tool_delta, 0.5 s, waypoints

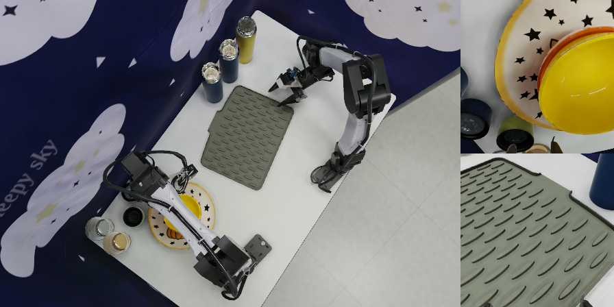R 153 1120 379, -81 44 -40, -42 5 90, 55. L -196 1039 43, -5 99 -11, 63 -5 -78, 20. Camera 1180, 0 99 16, 100 0 0

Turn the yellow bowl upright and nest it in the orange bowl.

R500500500500500500501 L502493484508499499501
